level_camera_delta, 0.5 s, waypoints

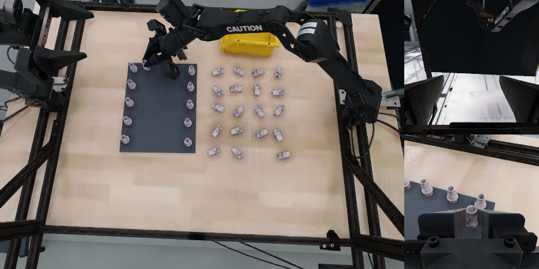R -165 709 437, -79 56 -24, -30 0 95, 15. L -212 406 305, 100 4 -4, 4 -1 100, 80. Camera 768, 1 96 28, 100 -1 0

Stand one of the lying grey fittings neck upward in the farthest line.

R500508500500500500485 L500500500
